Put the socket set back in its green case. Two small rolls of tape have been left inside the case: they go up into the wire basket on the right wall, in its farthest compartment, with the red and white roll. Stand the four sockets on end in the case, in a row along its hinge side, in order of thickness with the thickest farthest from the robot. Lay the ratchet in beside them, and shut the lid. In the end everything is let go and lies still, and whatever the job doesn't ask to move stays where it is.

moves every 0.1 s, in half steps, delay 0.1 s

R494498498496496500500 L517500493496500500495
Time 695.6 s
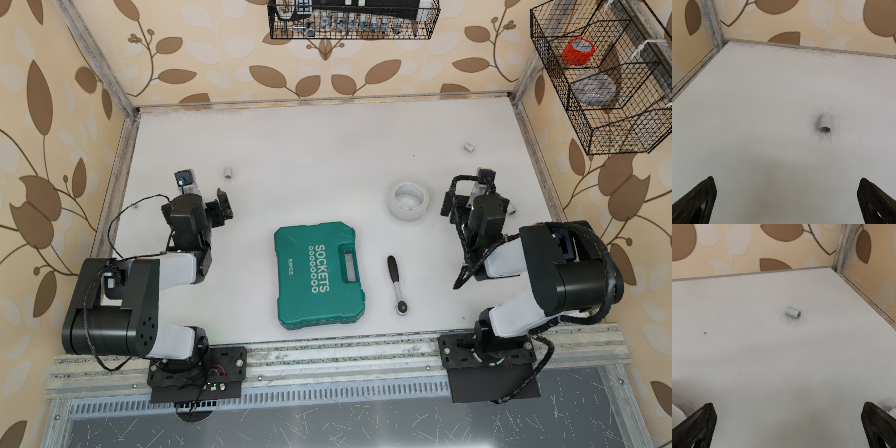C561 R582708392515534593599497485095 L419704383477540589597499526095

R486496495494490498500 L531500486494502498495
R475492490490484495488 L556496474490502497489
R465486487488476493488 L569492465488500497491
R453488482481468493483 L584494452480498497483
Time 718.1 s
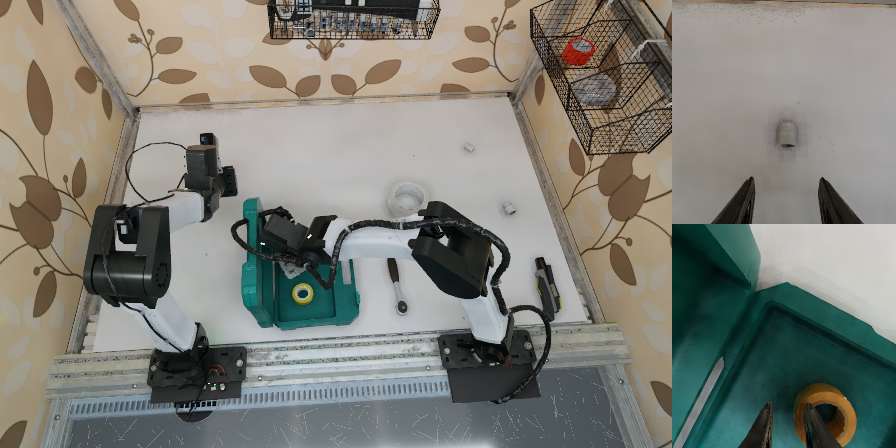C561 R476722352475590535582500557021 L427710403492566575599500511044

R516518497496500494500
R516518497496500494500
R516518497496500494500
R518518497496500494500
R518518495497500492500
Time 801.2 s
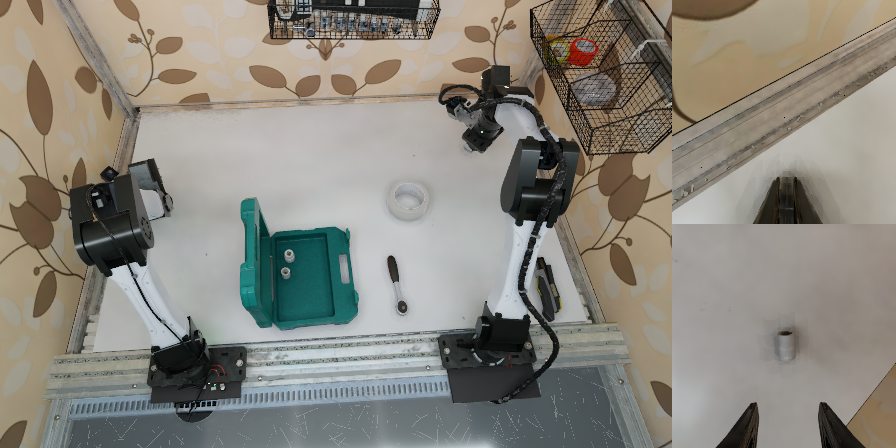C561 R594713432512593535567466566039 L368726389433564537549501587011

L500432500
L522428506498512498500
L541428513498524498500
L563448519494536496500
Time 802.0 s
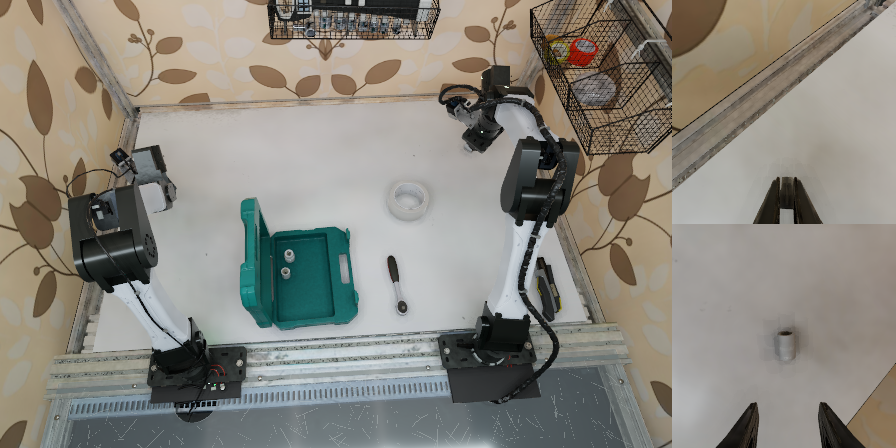C561 R594713432512593535567466566039 L381715394445568549568503573011

L611486512484556493500
L613490512486556493500
L614490510486556493500
L616490511486556493500
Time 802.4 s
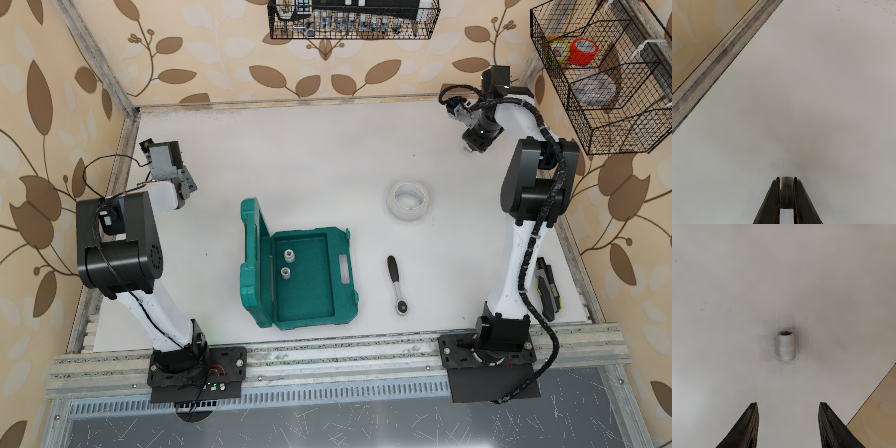C561 R594713432512593535567466566039 L398714398461572557585504553011

L616488511487558491500
L617482515489558491500
L617472521493558491500
L619468523495558492500
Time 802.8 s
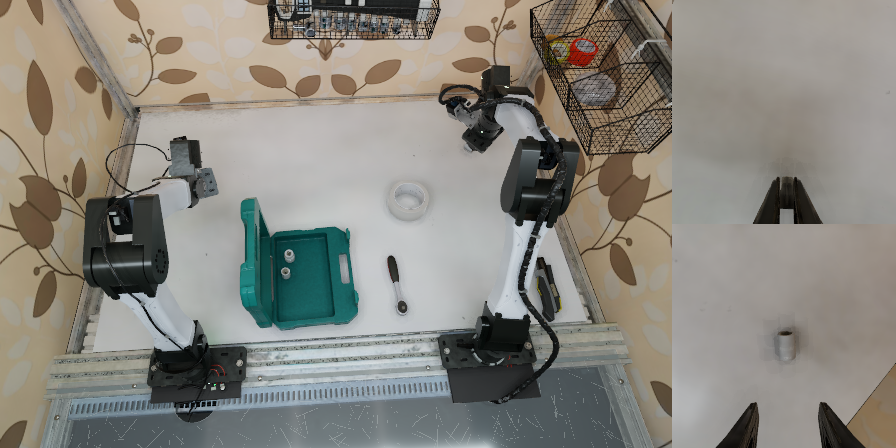C561 R594713432512593535567466566039 L415715400480578559596504528011

L619472519494556494500
L619478517492556493500
L619486513490556493500
L620494511488558493500
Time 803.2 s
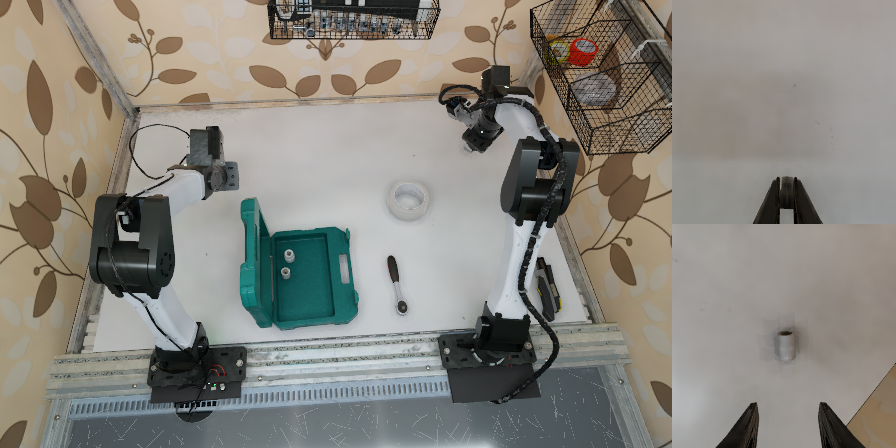C561 R594713432512593535567466566039 L433711404497579561600502501011

L622500505488558493500
L624502503488558493500
L628498502490560493500
L630498500492560493500
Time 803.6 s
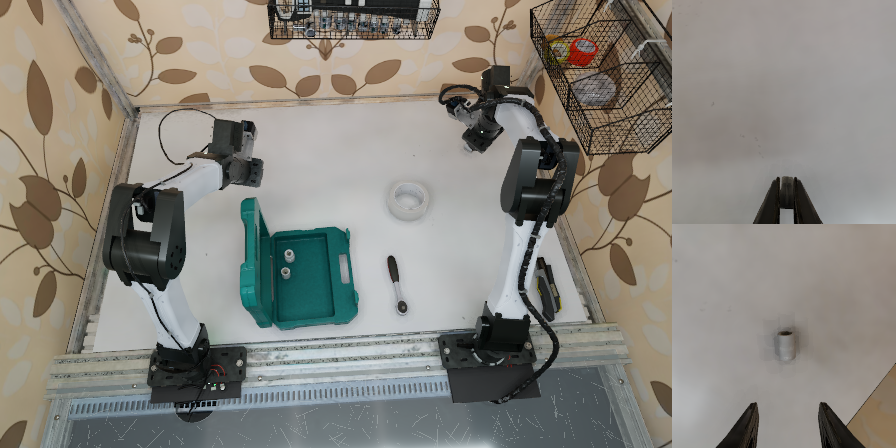C561 R594713432512593535567466566039 L451711407515582555597499474011

L631498496494560494500
L633502492496558494500
L633504490498558494500
L633508488501558492500
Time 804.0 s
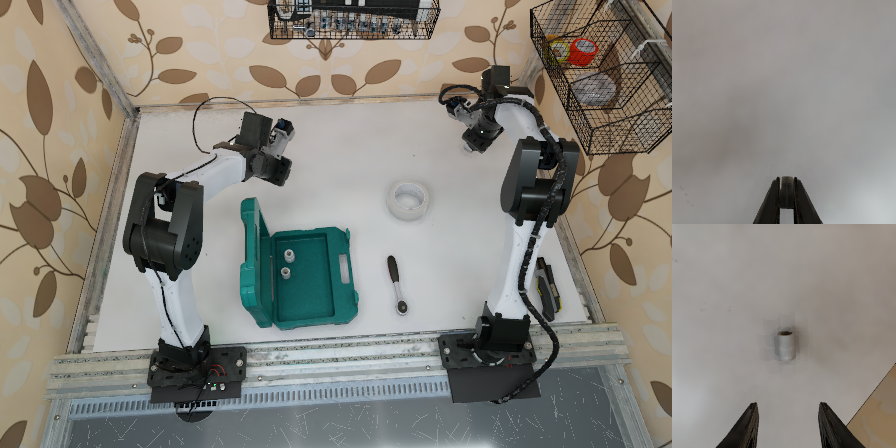C561 R594713432512593535567466566039 L471712407531582548586498449011

L633510486505558492500
L630514484507558490500
L628516483511558489500
L617516489515554487500
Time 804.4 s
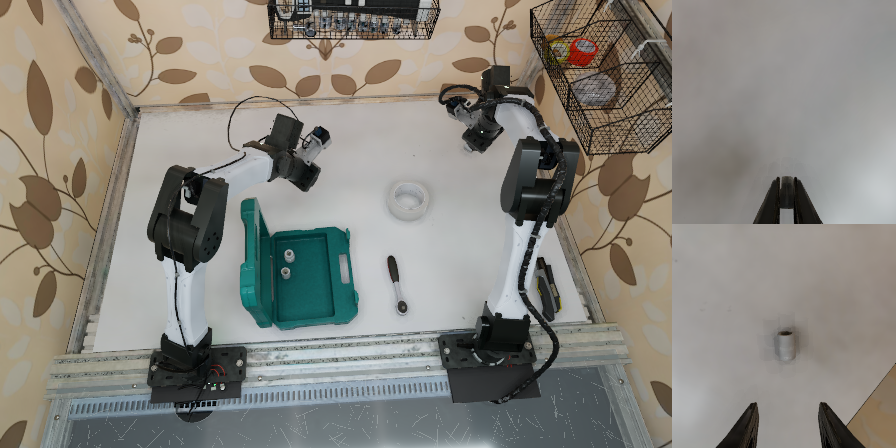C561 R594713432512593535567466566039 L490716405544581539569497428011

L609514492517552485500
L580512498515540485500
L558510502513530487500
L538504503509520489500
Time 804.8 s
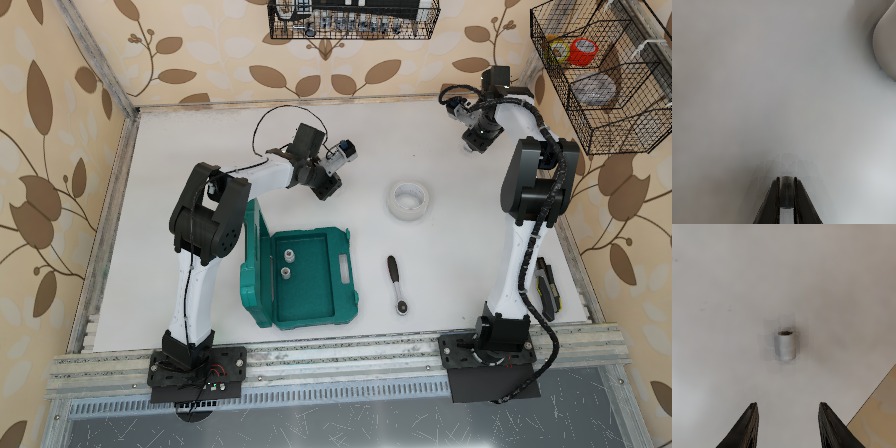C561 R594713432512593535567466566039 L503722403554578533554498416011

L530502504507516490500
L524498502507512490500
L520494501505510492500
L518492501505508492500
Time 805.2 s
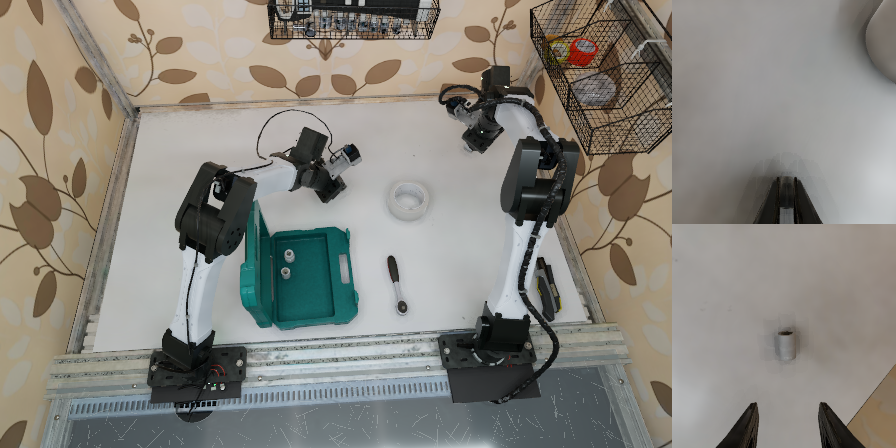C561 R594713432512593535567466566039 L504723404556576533551500414011

L514494499502508494500
L514494497500508494500
L512496497500508494500
L512496497500508494500
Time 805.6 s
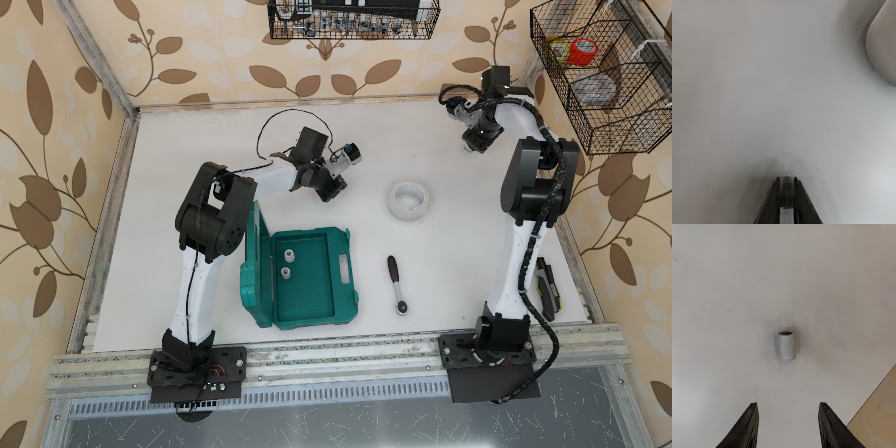C561 R594713432512593535567466566039 L505723404556576533550500414011

L510494497500506494500
L510494499500504496500
L506494500
L504496502
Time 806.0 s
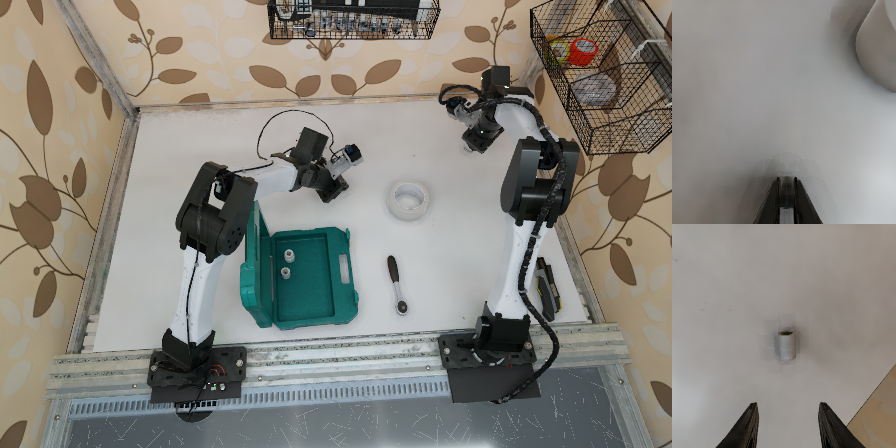C561 R594713432512593535567466566039 L506723404559575531548499412011

hold
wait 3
L500506500
L500512500
L500514500
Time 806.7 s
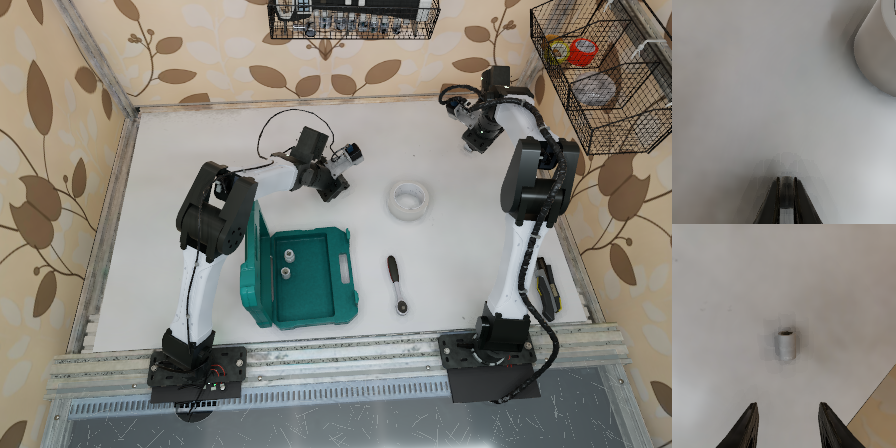C561 R594713432512593535567466566039 L506723404559574531548499412011

L498514500
L498514498
L498514498
L498516496
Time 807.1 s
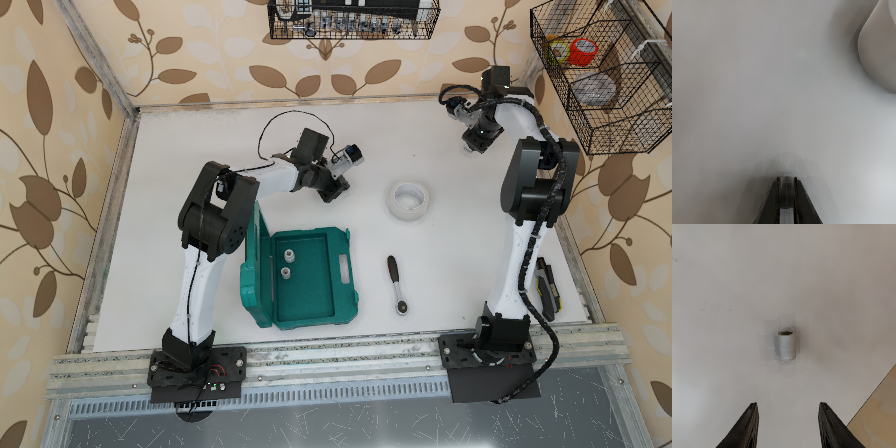C561 R594713432512593535567466566039 L506724405559574532548499412011

L496516494
L496514494
L494512494
L495512492
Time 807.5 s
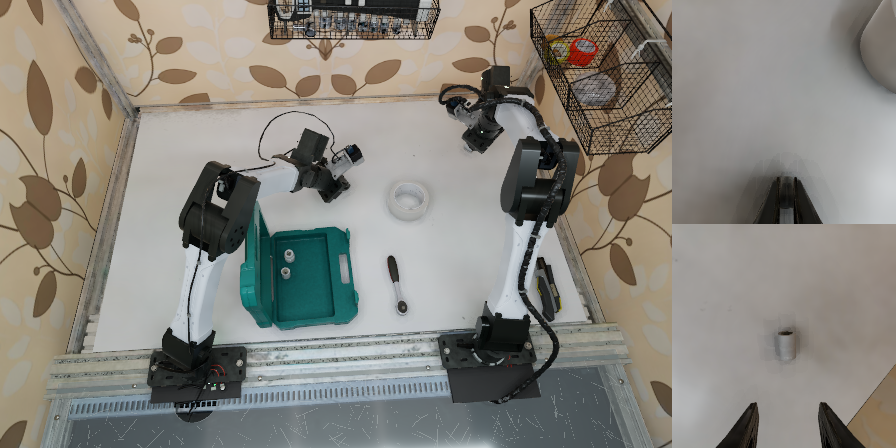C561 R594713432512593535567466566039 L507725405560574532548500412011

L495512492
L495512492
L495512492
L496508496
L498504498
hold
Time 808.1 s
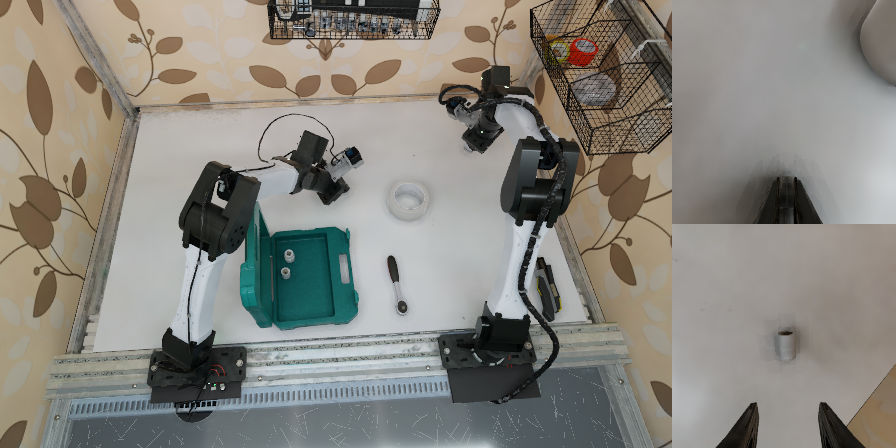C561 R594713432512593535567466566039 L506726404559574531548499412011

hold
L500500500500500500514
L500500500500500500514
L500500500500500500509
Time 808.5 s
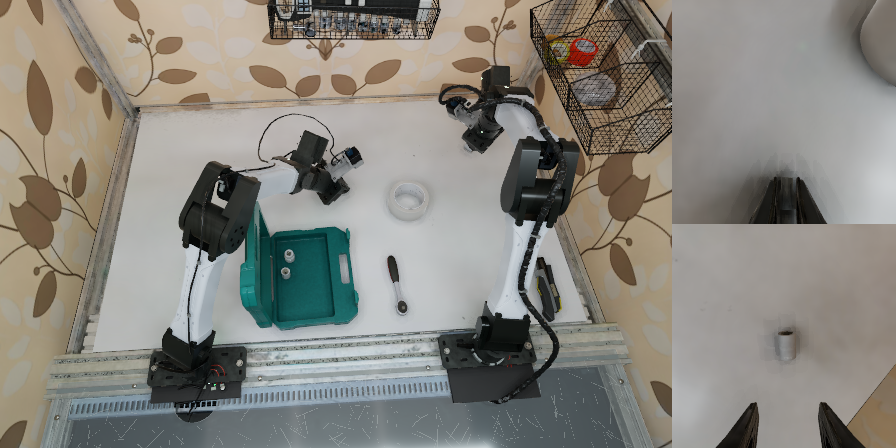C561 R594713432512593535567466566039 L506726404559574531548499412023

hold
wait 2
R499518514494496506500 L500486500
R498534528487490511500 L500470500
R495550542483486517495 L500456500
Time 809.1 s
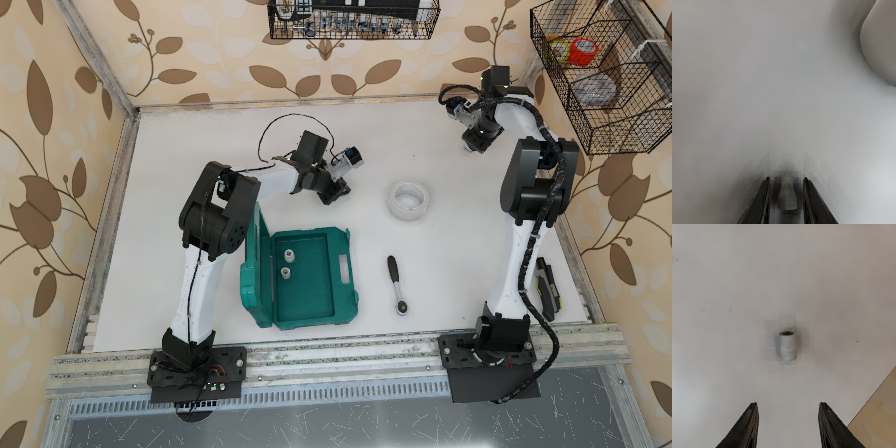C561 R593714435511594533567468568039 L506726404559574531548499412023

R495560538478484520495 L500442500
R497550518481488515492 L502424506
R494536504485492511494 L503408508506500496500
R491522489489494507500 L498392502506494496500
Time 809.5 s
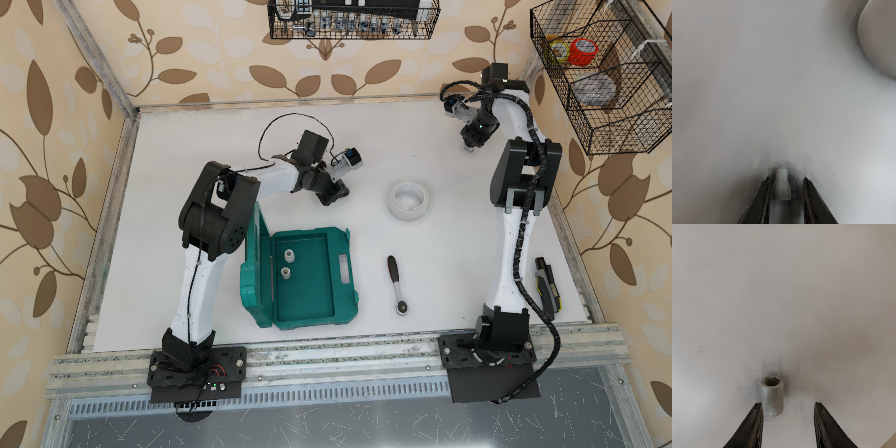C561 R594724441503596526565478573031 L505725403558577528548496412023

R492512495496496506500 L491386491504490494500
R494512498 L480382478498484494500
R496516500 L470384466494478494500
R496516500 L470414466492480497500
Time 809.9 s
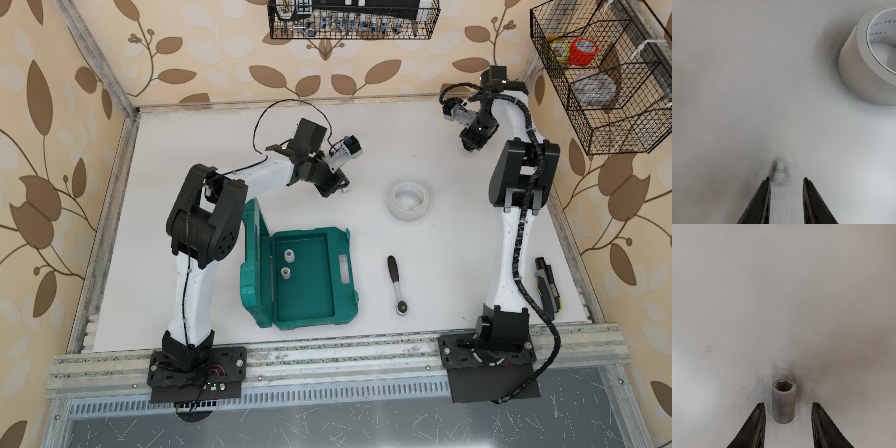C561 R593725440502597524564481574030 L504711401559574532552496415023

R498512504 L465422461490478497495
R498512504 L461424457488476497495
R498514504 L456418447486474497495
R498512504 L467428463492480497500
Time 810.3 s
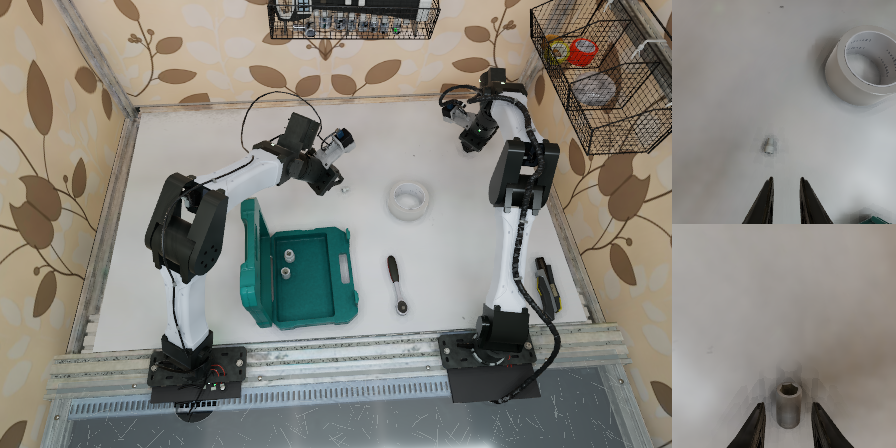C561 R593726439501597524564481574030 L500702394556576533560491420018

R498510506 L465424463492480497500
R498508506 L459430457490478497500
R498508504 L450426446486474497500
R498508504 L459434457490480497500
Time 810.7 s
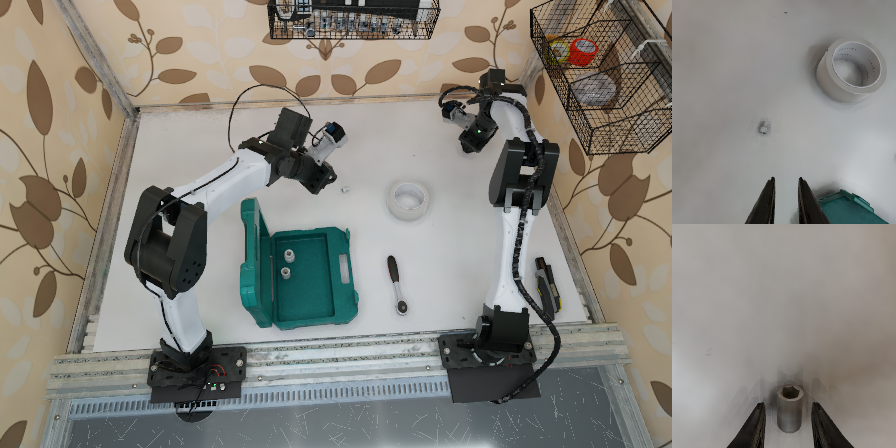C561 R593726440501597524564481574030 L496693389555576535566487426017

R498508504 L457432457490478495495
R500504506 L452438450488476495495
R500504504 L442434442486474495500
R500504502 L451440456490478497500
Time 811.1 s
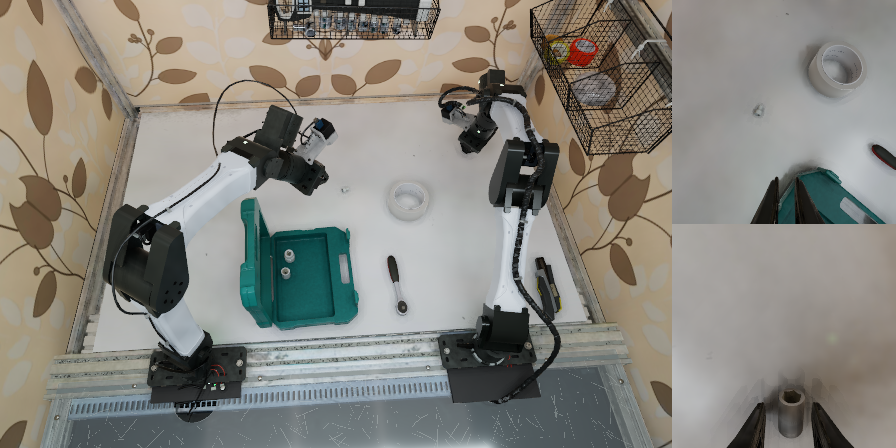C561 R592727440500597524564481574030 L491684382554576536571481432012

R502504502 L447442456490478495500
L442450450488476495500
L432444441486472493500
L444450450490478493500
